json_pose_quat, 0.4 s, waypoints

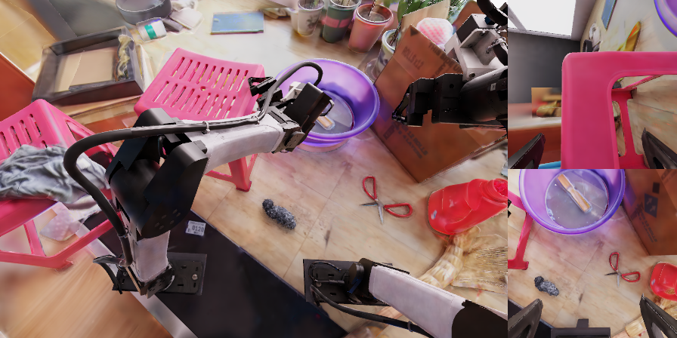R 276 -287 408, 47 0 -88, -2 -100 -1, 92. L 448 14 276, 83 50 -23, -13 -23 -96, 92. Camera 24 -9 695, 44 4 -90, 5 -100 -3
{"right": {"position": [0.276, -0.287, 0.408], "rotation": [0.001, -0.971, 0.013, -0.240], "gripper": 0.092}, "left": {"position": [0.448, 0.014, 0.276], "rotation": [0.519, -0.708, 0.340, -0.338], "gripper": 0.092}}

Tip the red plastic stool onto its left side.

{"left": {"position": [0.453, 0.042, 0.275], "rotation": [0.546, -0.712, 0.304, -0.318], "gripper": 0.052}}
